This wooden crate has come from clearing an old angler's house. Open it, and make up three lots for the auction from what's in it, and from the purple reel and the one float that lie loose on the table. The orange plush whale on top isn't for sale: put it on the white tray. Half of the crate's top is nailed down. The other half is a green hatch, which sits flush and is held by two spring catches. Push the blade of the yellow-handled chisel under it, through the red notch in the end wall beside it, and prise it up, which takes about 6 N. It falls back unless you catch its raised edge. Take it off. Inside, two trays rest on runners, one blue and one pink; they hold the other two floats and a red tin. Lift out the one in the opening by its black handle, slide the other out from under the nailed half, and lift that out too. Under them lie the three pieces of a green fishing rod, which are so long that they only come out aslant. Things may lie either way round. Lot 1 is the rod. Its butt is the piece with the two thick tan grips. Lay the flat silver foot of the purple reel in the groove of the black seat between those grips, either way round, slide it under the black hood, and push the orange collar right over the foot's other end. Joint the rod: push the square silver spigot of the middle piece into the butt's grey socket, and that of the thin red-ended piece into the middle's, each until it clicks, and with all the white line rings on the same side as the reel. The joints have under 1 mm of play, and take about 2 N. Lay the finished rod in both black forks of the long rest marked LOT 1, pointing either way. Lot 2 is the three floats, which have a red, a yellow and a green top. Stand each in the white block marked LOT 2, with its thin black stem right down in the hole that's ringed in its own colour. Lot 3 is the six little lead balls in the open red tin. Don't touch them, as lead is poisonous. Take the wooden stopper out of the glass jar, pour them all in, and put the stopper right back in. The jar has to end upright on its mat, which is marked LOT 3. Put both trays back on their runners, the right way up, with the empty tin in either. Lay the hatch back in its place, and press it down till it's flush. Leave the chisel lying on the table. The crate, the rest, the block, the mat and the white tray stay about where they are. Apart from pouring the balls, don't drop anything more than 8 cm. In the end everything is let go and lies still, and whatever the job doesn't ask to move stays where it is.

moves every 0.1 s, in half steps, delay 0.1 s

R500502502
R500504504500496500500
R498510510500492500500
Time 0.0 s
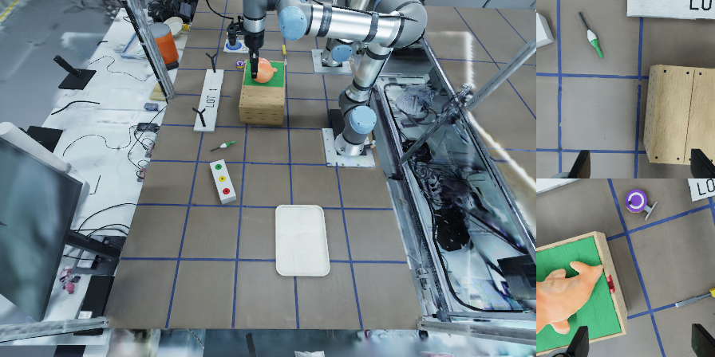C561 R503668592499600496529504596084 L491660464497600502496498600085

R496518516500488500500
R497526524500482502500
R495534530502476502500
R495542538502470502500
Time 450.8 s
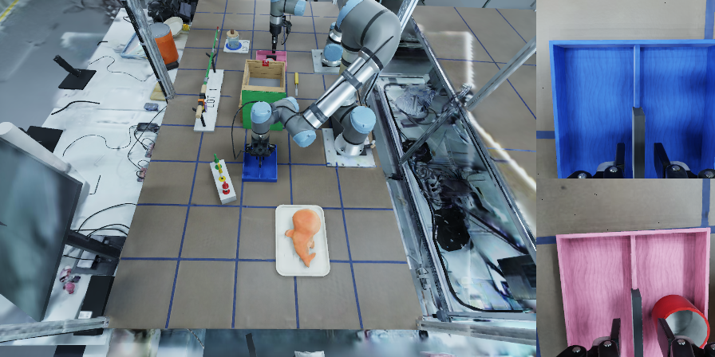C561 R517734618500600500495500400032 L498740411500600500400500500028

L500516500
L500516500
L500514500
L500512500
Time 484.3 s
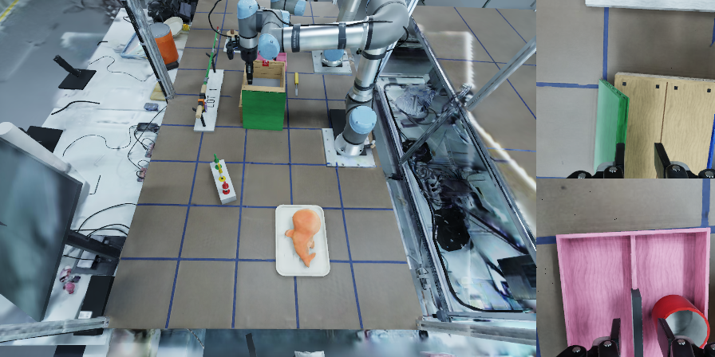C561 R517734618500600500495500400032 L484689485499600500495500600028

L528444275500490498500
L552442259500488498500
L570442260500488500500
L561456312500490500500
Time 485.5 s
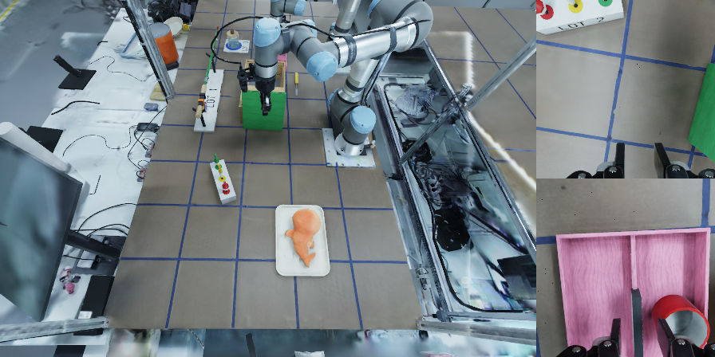C561 R517734618500600500495500400032 L502673422499600499483501598028

L504500494
L502502498
L502500498
hold
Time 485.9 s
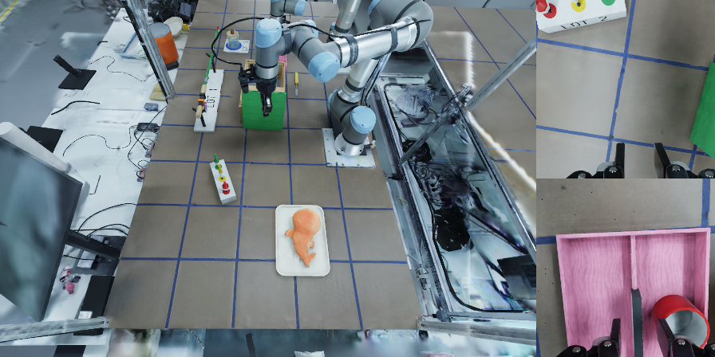C561 R517734618500600500495500400032 L503673421499600499482500598028

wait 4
R500510498
R500520498500498500500
R502526498
R502530498
R502530498500496500500
R502530498
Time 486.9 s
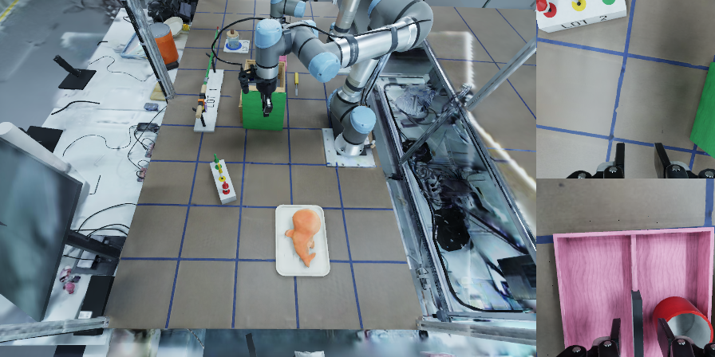C561 R517736618500600500496500400032 L503673421499600499482500598028

R502528498
R502522498
R502520498
R502518500
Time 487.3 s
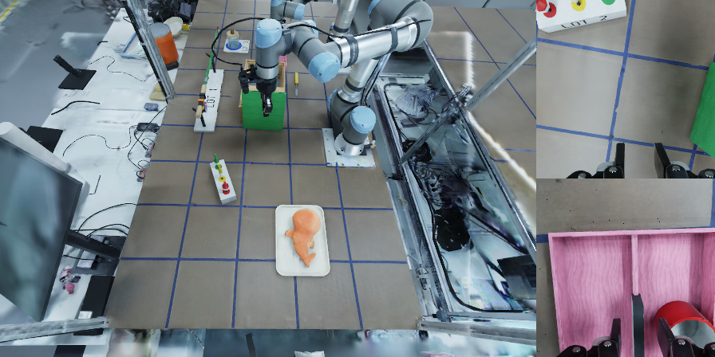C561 R518740618500600500497500400032 L503673421499600499482500598028

R502518500
R502516500
R502516500
R500514500
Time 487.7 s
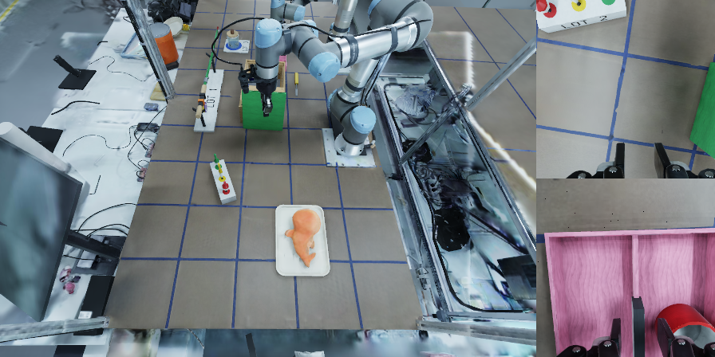C561 R518741618500600500497500400032 L503673421499600499482500598028

R500512500
R500512500
R500510500
R502510500
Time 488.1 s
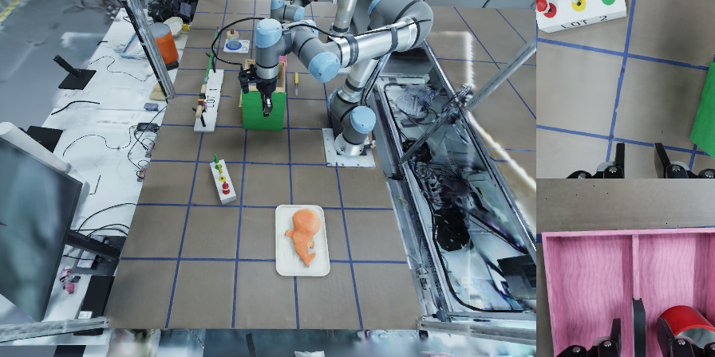C561 R518743618500600500497500400032 L503673421499600499482500598028

R502510500
R502510500
R502510500
R500510500
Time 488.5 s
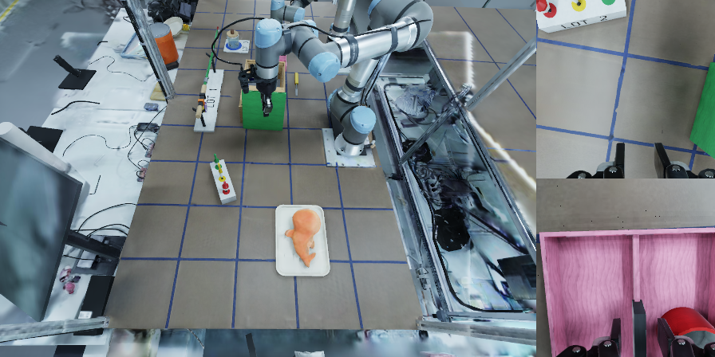C561 R518744618500600500497500400032 L503673421499600499482500598028

R500510500
R500510500
R500510500
R502508500
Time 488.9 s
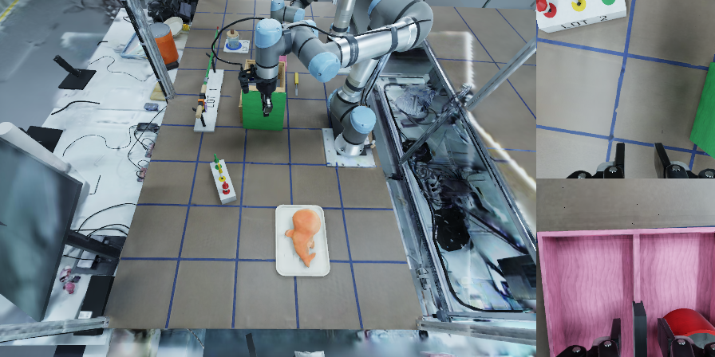C561 R518745618500600500497500400032 L503673421499600499482500598028

R502506500
R502504500
R500504500
hold
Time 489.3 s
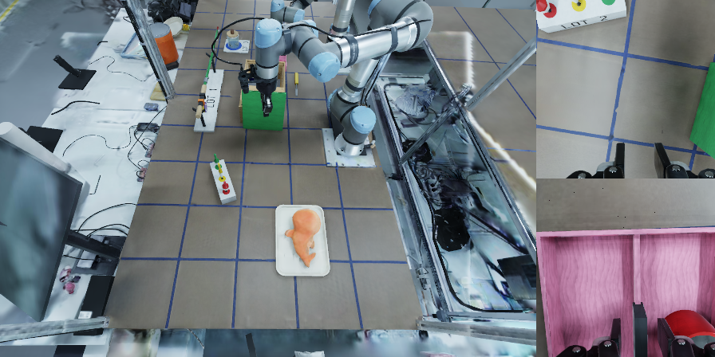C561 R518746618500600500497500400032 L503673421499600499482500598028

hold
hold
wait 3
R500498500500498500468
R500498500500498500468
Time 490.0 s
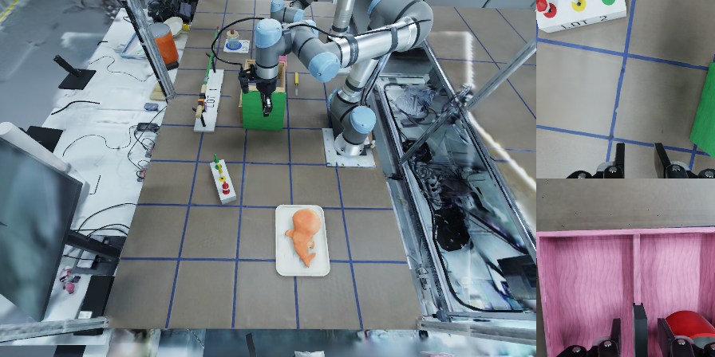C561 R518746618500600500497500400032 L503673421499600499482500598028

R500498500500498500468
R500498500
R500498500500500500478
R500498500500500500489
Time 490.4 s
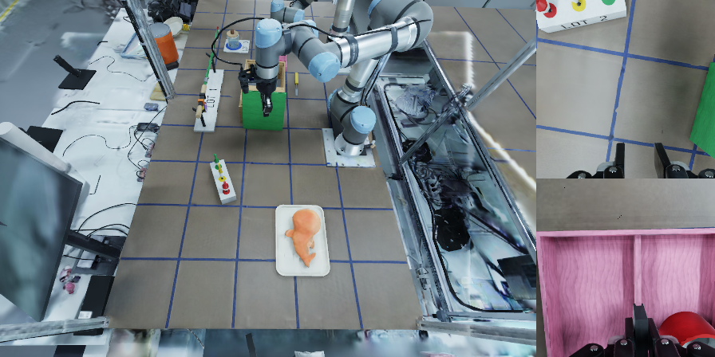C561 R518746618500600500498500400011 L503673421499600499482500598028

R500500500500500500489
R498500500500500500489
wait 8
R502468500
R502434500
R502396500
R500366500
R500348500
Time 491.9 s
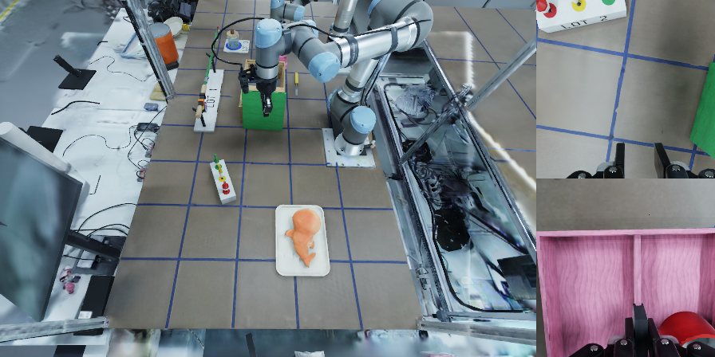C561 R518740618500600500498500400011 L503673421499600499482500598028

R500338500
R502340500
R502348500
R504386500
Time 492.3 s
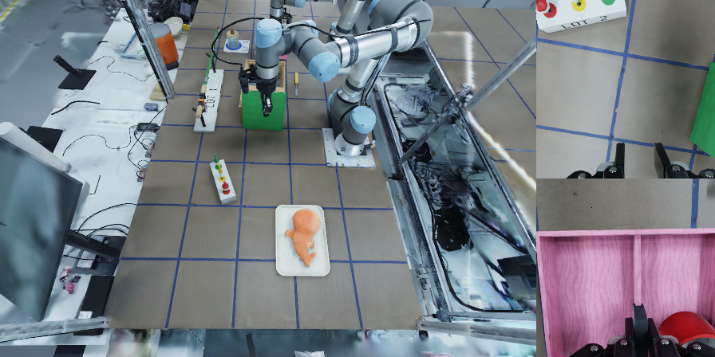C561 R517721618500600500498500400011 L503673421499600499482500598028

R504424500
R504456500
R502478500
R502488500
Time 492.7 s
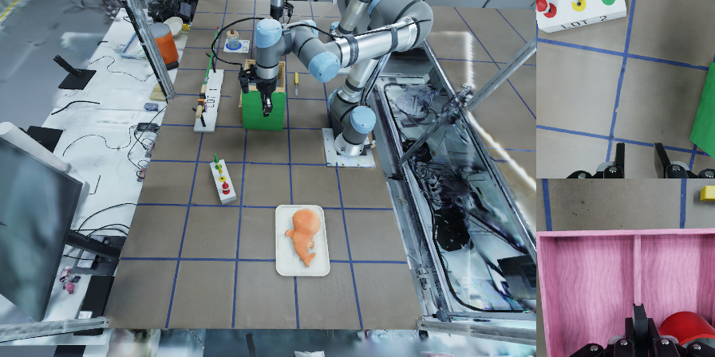C561 R518711618500600500498500400011 L503673421499600499482500598028

R500494500
hold
hold
R500504502
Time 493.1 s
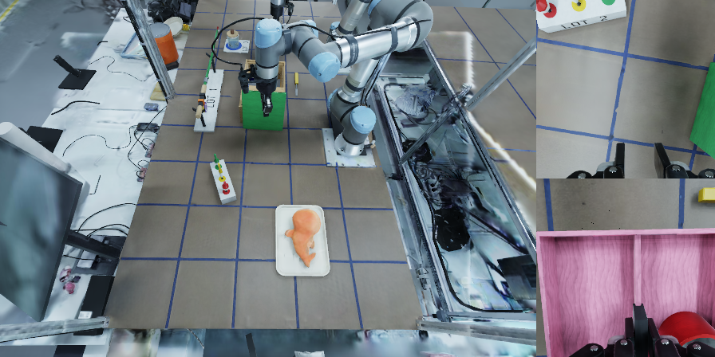C561 R518709618500600500498500400011 L503673421499600499482500598028

R500504502
R500504500
R500504500
R502504500
hold
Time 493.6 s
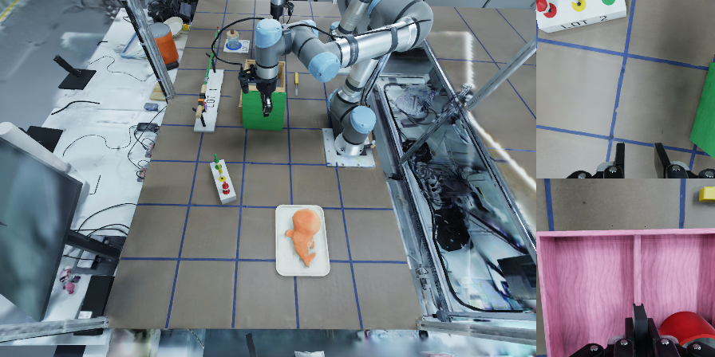C561 R518709618500600500498500400011 L503673421499600499482500598028

hold
hold
R494498488
R477496457
R455494405500502500490
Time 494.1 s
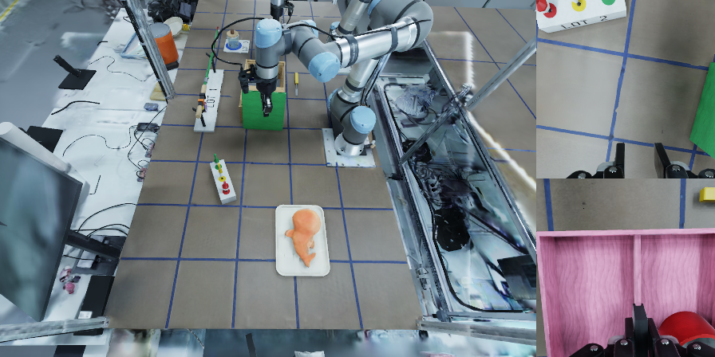C561 R518710618500600500498500400011 L503673421499600499482500598028

R434492346
R424494286
R429498234500502502490
R448498279
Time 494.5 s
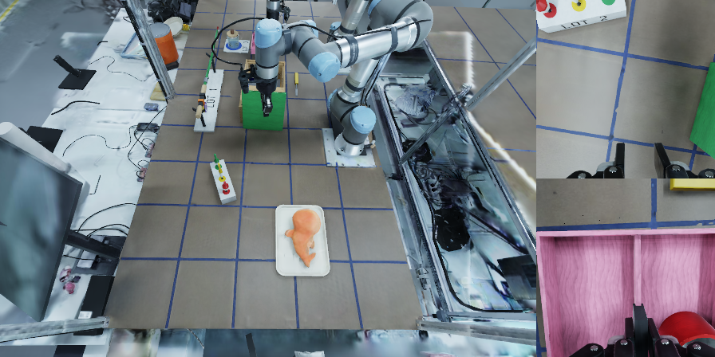C561 R511709602501600500497500400011 L503673421499600499482500598028

R464504261
R484508258500502500490
R496512262
R505510300
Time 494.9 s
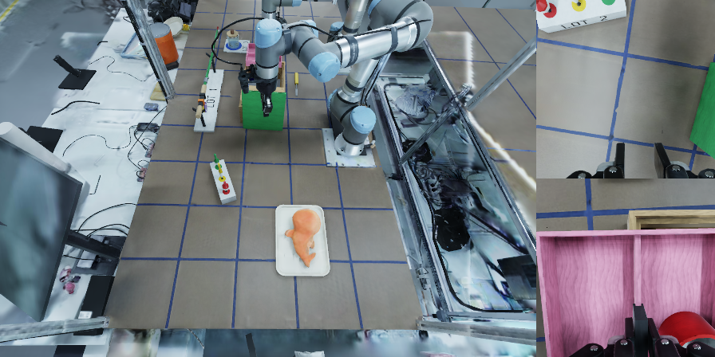C561 R506710573500600500497500400011 L503673421499600499482500598028

R508508358
R508504414
R505500454
R501498476
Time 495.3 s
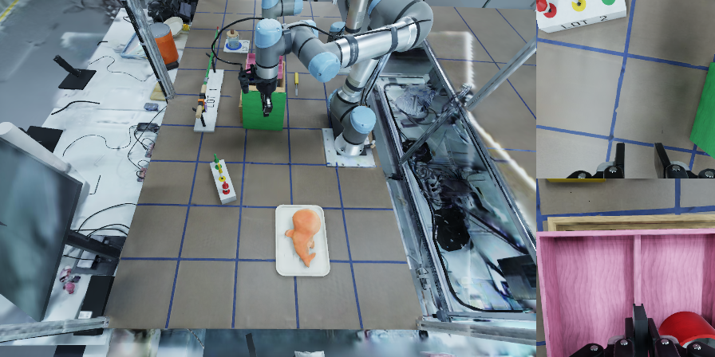C561 R506711554501600500496500400011 L503673421499600499482500598028

R500498488
R498498492
R498498496
hold
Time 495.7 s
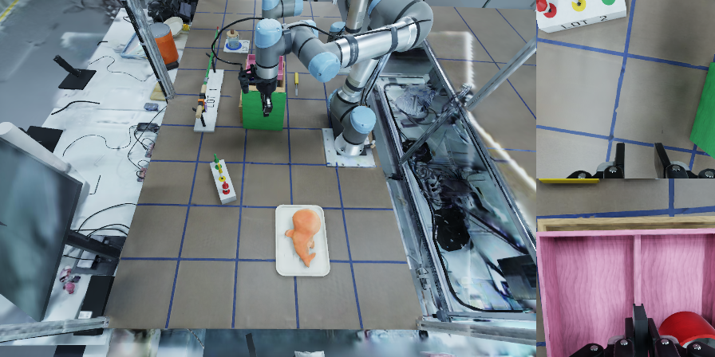C561 R507711552501600500496500400011 L503673421499600499482500598028

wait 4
R500506502
R502512500
R502518500500502502490
R502522500
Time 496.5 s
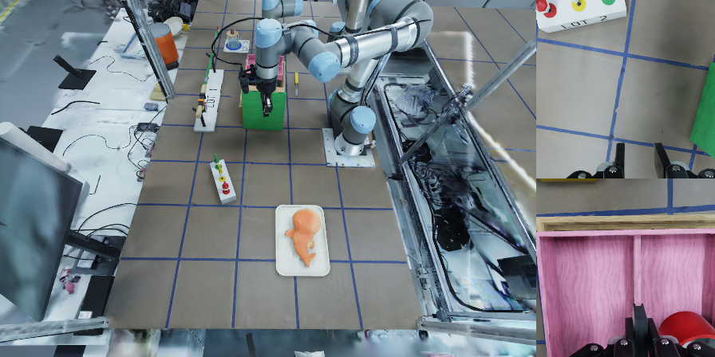C561 R506711552500600500496500400011 L503673421499600499482500598028

R502524500
R502522500
R504520500
R504516500
